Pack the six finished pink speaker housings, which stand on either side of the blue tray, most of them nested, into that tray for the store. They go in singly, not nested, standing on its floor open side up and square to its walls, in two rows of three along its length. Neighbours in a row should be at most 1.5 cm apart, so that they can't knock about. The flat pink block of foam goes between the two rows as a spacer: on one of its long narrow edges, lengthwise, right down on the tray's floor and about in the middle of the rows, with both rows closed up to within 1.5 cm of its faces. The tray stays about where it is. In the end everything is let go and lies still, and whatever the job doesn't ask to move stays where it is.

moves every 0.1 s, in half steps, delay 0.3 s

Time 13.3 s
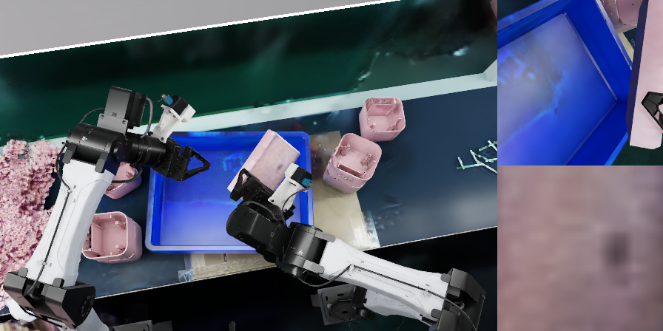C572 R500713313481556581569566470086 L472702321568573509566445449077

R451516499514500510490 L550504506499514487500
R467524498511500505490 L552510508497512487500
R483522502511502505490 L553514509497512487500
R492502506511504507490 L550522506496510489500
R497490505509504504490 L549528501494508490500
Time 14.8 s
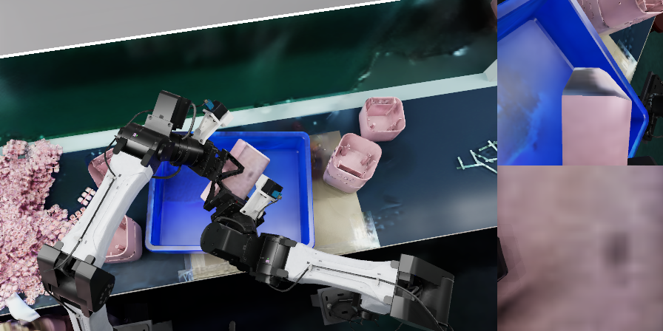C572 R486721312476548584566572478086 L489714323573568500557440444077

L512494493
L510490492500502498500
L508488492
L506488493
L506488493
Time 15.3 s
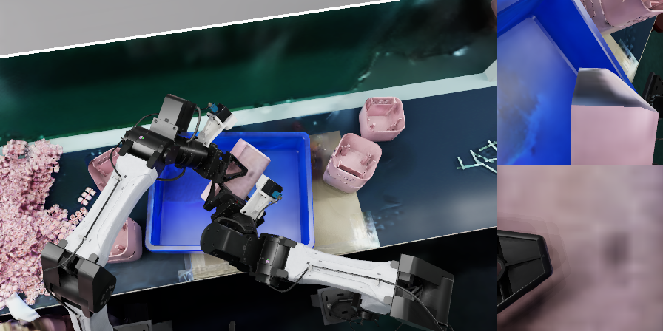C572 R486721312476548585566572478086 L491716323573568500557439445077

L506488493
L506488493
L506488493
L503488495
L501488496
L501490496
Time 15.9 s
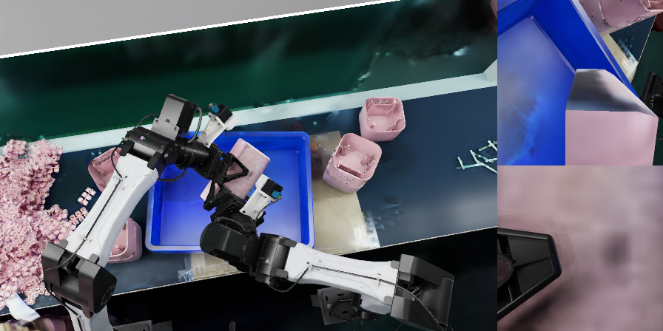C572 R486721312476547585566572478086 L491716322573568499556439444077

L500490498
L500492498
L500492498
L500494498
hold
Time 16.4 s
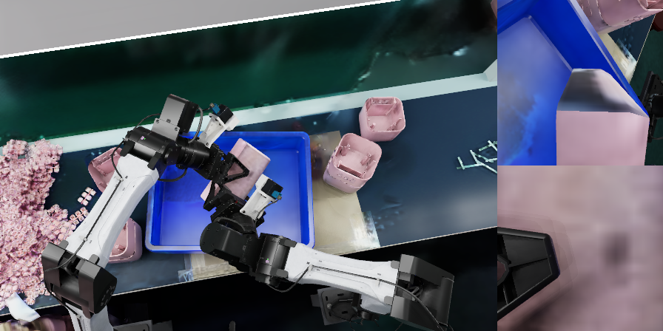C572 R486721312476548585566572478086 L492716322573568499556439444077

hold
hold
hold
L500502500499500498460
L500502500499500498460
L500502500500500500460
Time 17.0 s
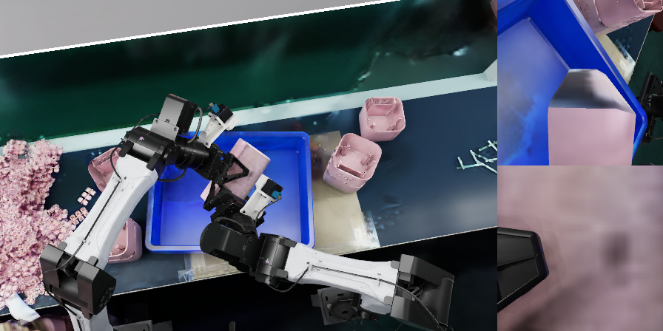C572 R486721312476548585566572478086 L492715322573568500556439444077

L500502500500500500462
L500502502500500500472
L500504502500500500476
L500502500500500500476
L500502500500500500476
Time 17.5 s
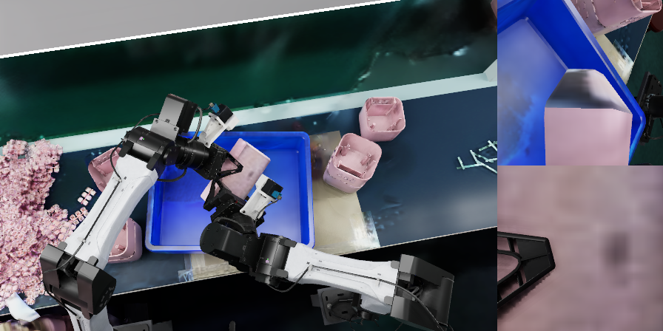C572 R486721312476548585566572478086 L492714322574568499556439444026

R500500500500500500514
R500500500500500500509
R500500500500500500509
hold
hold
hold
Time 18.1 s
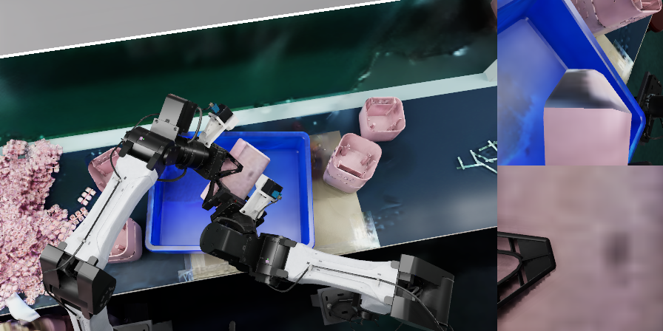C572 R486721312476548585566572478093 L492714322574568499556439444026

R517490490500504498500
R531480481501510496500
R540472454497506493500 L496512499503504507490
R544466434496502493500 L491522496505510514490
R543472438498502491500 L489524495505512515490
R561476449491500488500 L491530496509518521490
R578480457483498484500 L495538497515526524490
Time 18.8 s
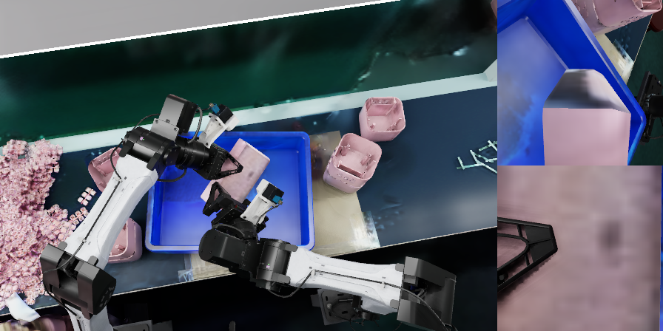C572 R487719307476550584568570478093 L492715321574568499556439444025

R575482469483498486500 L496546499511524523490
R580484482481496483500 L495554497510526527490
R589496498478496478500 L491556496510526529490
R591504507477496476500 L491552496512528528490
R597500515477494476500 L491552494514530528490
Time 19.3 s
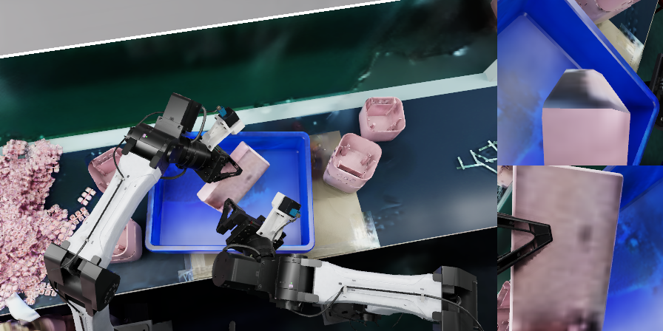C572 R496712297475556579571566476093 L491715320568573497553448433025

R596500512475490476500 L491554494513532530490
R584502510477490476500 L491552496512528528490
R582502511477488476500 L491554496512530529490
R579504513477486476500 L489554495512530529490
R577506514478486478500 L490550498512528528490
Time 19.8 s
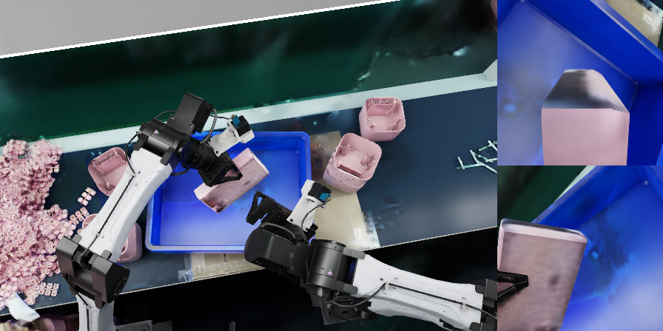C572 R512710301481567572577556469093 L492720319559581495546461420025

R577502512478486478460 L491552496512528528490
R575500514478486478460 L491550496512528528490
R574500516480486479460 L492550498512528528490
R574502518480486479471 L492550498514528528490
R573506519478486478480 L490550498514528528490
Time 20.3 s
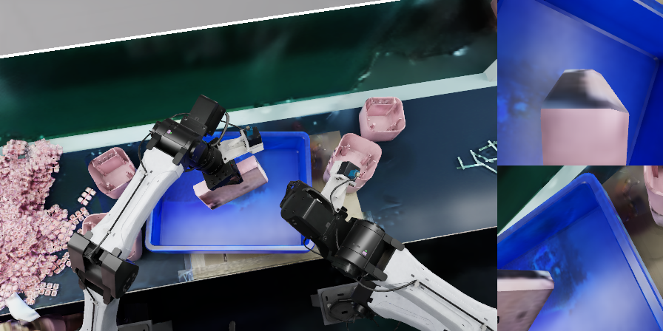C572 R528708307488577563583543464065 L492724318548587494535475410025

R573506521478488478494 L490550498514528528490
R573508523478492478500 L491552496512528528490
R571510521478494480500 L491556496510528529490
R566508518479494483500 L491558496508526527490
R551506510485494486500 L488554497505520524490
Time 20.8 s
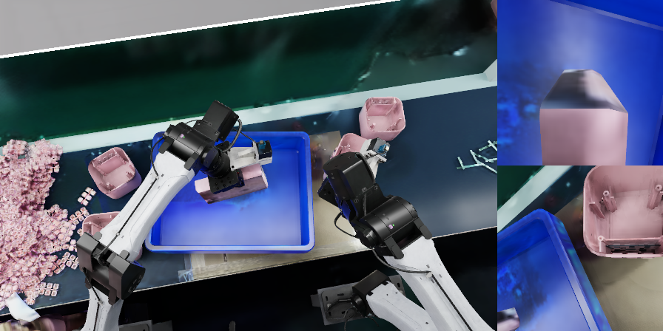C572 R545707314499584554587528459027 L493727318539592498521489403025

R540506505486494489500 L488548499505518522490
R534508502486496490500 L486548497503516521490
R534506504487498493500 L488550497503514521490
R530508503489498493500 L490548498502512519490
R525506500491498494500 L490544498502510517490
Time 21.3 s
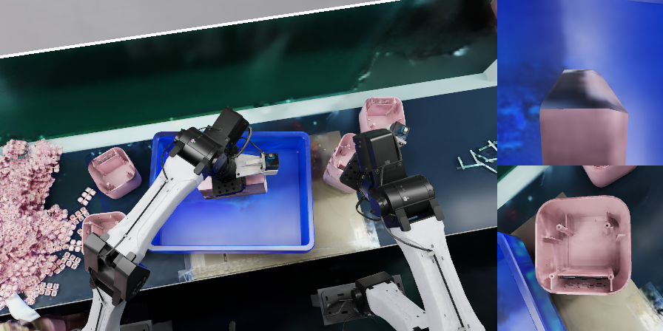C572 R557708318508588546589515456027 L494730317532595500509497400025

R516506500493498496500 L490540500501508515490
R515504499492498498500 L490542500499506514490
R516504500492500498500 L489540502499504512490
R516504500492500498500 L490544500497504512490
R515506499492500498500 L490546500497504512490
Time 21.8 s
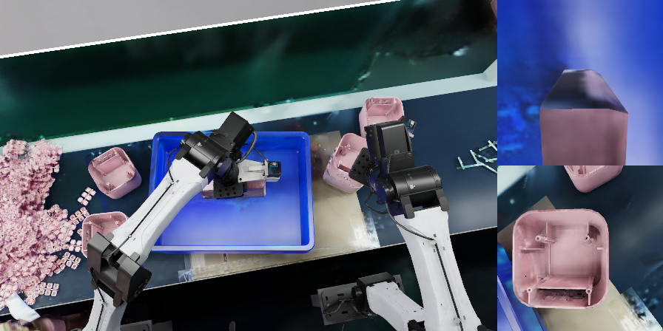C572 R563708320512590542590509456027 L494733316527596501504500400025

R509506496494500499500 L492536500498502510490
R505506495 L492530500500502510490
R503504495 L490526500498502510490
R503504495 L490522500498502510490
R503504495 L490520500498502510490
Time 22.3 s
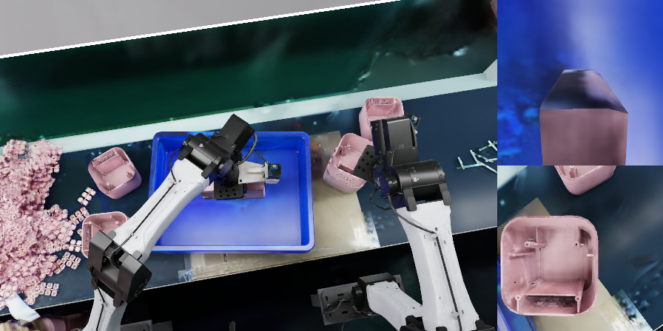C572 R565708321514591540590506456027 L494736316526596501503500400025

R503504495 L490520500498502510490
R501504496 L492520498498502508490
R500504498 L494518499498502508490
L497516497
L497512497
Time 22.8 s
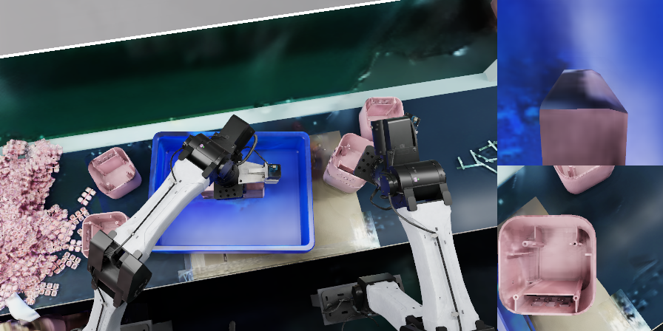C572 R565709320514591539590505456027 L493737316525597502502501400025

L499504498
hold
L500496500
L500496500
L502496500
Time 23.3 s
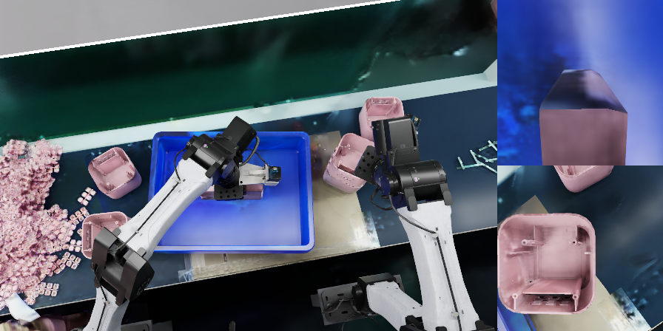C572 R565709320513591539590505456027 L493739316522598501501500400025

L502496500
L501496502
L502496500
L502496500
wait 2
R501512513497496503500 L501500502
R500522525497490505500 L503504507501500496490
R513540540494492507500 L503510507
R522552553495492505500 L503518507
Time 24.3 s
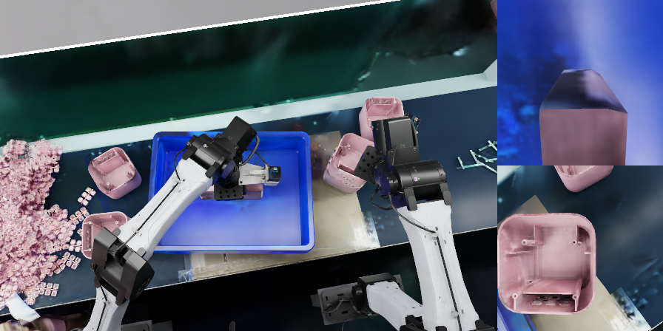C572 R566709320513591539590505456027 L493739316522598501501500400025

R521546550497494503500 L501520504
R515552541499494504500 L500528502
R512558529501496502500 L500530502
R506562518 L498532500
R503558513 L500530500498500500490
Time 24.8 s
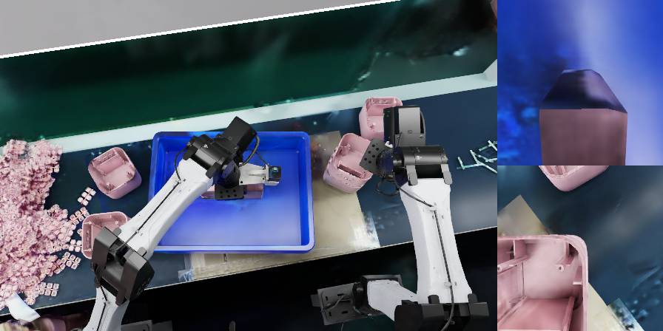C572 R570718326511594531589505455027 L493740317522597501501501400025

R499546514506496501500 L500524502
R498536518508496500500 L500520502
R498522518508498500500 L500522500
R498514516506498499500 L499520498
R497506514506498499500 L498514500
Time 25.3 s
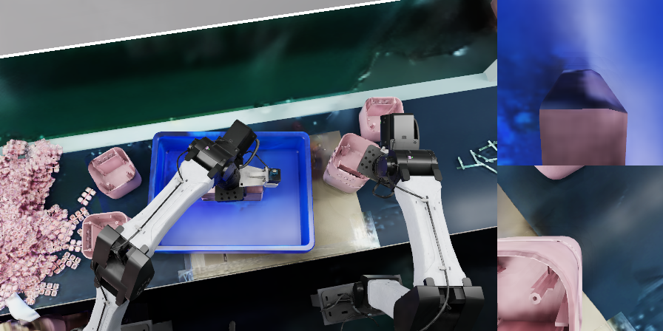C572 R572731326510595528589504455027 L493744317522598501501501400025

R497502512 L498512500
R498504508 L498514500
R499502506 L497512497
R499502506 L499510498
R497502505 L498506500
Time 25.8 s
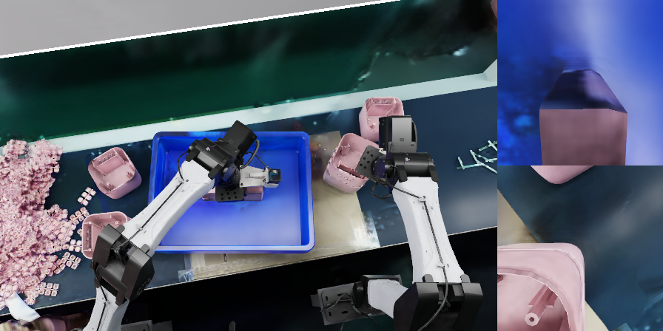C572 R572733327510595530589505456027 L493745317522597501501501400025

R499500504
hold
R500500502500498500473 L500498498500500500524
R500500500500498500473 L500498498498500500524
R500500500500500500489 L500498498498500500521
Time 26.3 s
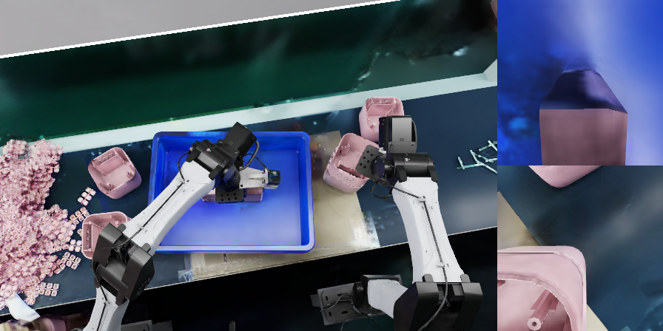C572 R572733328510595531589505456027 L493747316522598500501500400025

hold
hold
hold
R502490492496500499498 L495480495497498503500
R501480486494500501498 L489462487494496507500
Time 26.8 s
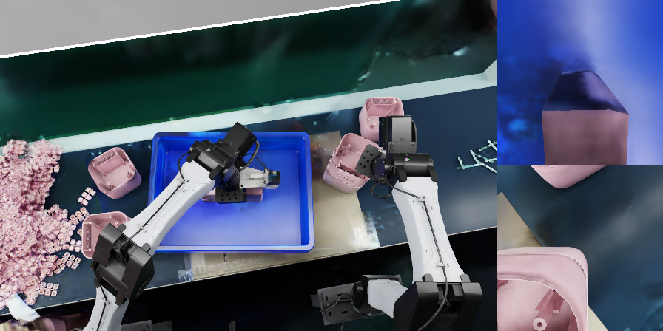C572 R572733328509594532590506456003 L493747316523597500501500400048

R501468486492500500498 L488436497500490502500
R499458485492500500498 L486426505504484499500
R499452487494500501498 L485418511509478498500
R500436490 L464420498511464498500
R502420492494502499498 L440420484513452499500
R493406504500502498498 L423428471513444499500
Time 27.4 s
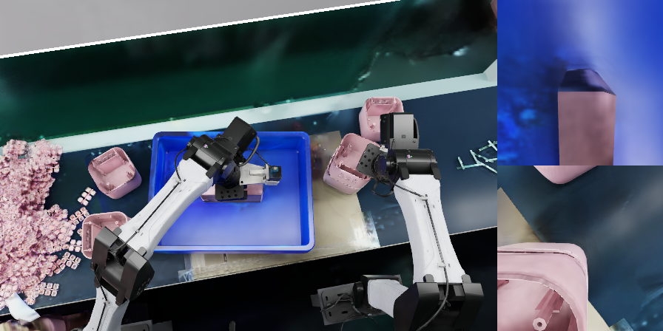C572 R572730327509595529590505456003 L493739316523597501503500400048

R486402509505502497498 L424434476515442499500
R487430501503504497498 L450454496515454499500
R463450499501498496498 L451468497513454499500
R442464501500494498498 L445476491512450501500
R448472504 L449480490510456500500
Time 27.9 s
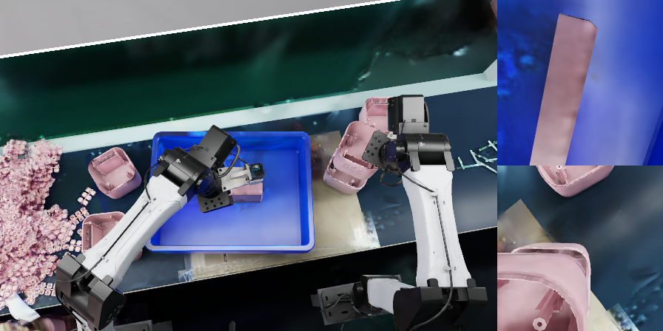C572 R571716329510595530590504457003 L483728310522597509527503404048

R442474509504496499498 L447464491515454499500
R438478510506496499498 L444460493517450498500
R446480510506496499498 L448472492515458499500
R438482512508494500498 L445472489515454499500
R435484515510494500498 L441472488515452499500
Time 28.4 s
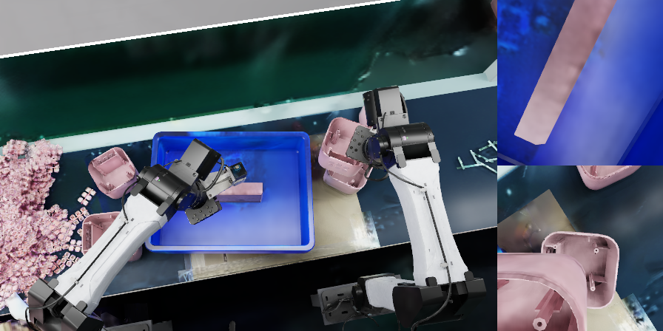C572 R560712330509595529593503463003 L475725305519597516549505413048

R443482515510496500498 L447478491512456501500
R434486517510494502498 L441474488512454501500
R431488521512494503498 L436474483512450503500
R442484521512496503498 L443482482509456504500
R431488521512494503498 L437478479512454503478
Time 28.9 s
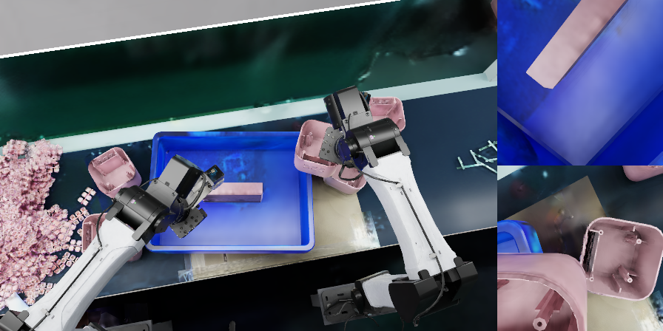C572 R547713330507595529596502472003 L466721300515596524567507426048

R429488524512494503498 L429480477512450503478
R437486522512496503498 L437486479509456504488
R431490521511494505498 L433480480509452504500
R429490520511494505498 L431480478511450505500
R440486519511494505498 L437488479509456506500
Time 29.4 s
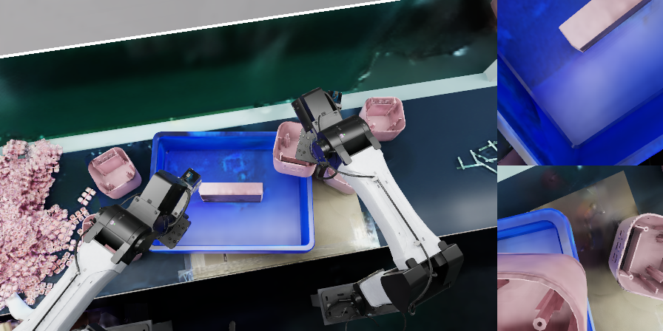C572 R534715331505595529598501480003 L458718295510595530582509444027

R429488520511492505498 L432484474509454506500
R425490521509492504498 L426482472511450505500
R436488520509494504498 L435488478509456506500
R428492518509492506498 L432486474509454506500
R433494515509494506498 L434484474509454506500
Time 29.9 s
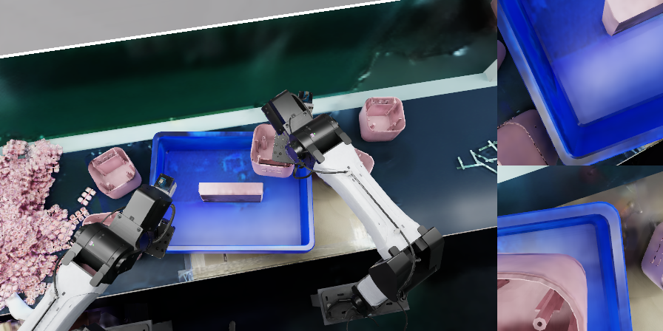C572 R522718332503595530599501488003 L449715290503594535593510464027

R439490514509494506498 L440490476507460506500
R439490514509494506498 L442488474507462504500
R447488514507496506498 L448490477507464504500
R451486515506496508498 L450490478507466504500
R460486511507498506498 L457492484507472506500
